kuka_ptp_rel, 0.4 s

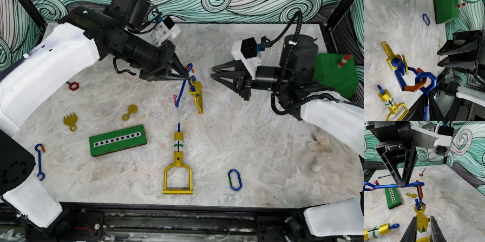R joints 10 92 51 16 -65 -24, 359 -90 214, 23 96 -17, 97 -23 2, 16. L joints -28 108 100 -53 42 -27, 339 -4 230, -1 -76 -64, -23 -63 74, 6. Camera -2 -18 698, 42 3 -91, 2 -100 -2

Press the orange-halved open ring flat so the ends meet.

R: PTP_REL {A1 -0.01, A2 0.17, A3 0.21, A4 -0.44, A5 -0.34, A6 -0.26}
R: GRIP(15.0)
L: PTP_REL {A1 -0.09, A2 -0.10, A3 -0.24, A4 0.22, A5 -0.04, A6 -0.11}
L: GRIP(0.0)
